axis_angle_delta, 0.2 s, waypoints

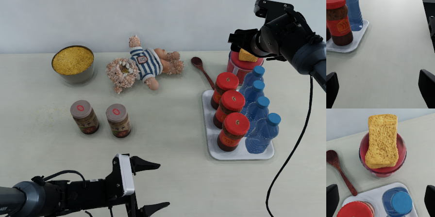R 507 -236 244, 62 -19 -76, -30 -95 0, 90. L 167 32 136, 21 -92 -34, -97 -23 0, 89. Camera 12 24 702, 55 0 -84, -1 -100 0

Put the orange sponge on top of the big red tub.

right position: -0.5 0.1 0.3; rotation: -0.35 0.92 -0.14 0.6; gripper: 9.0
left position: 0.0 0.0 0.0; gripper: 8.8
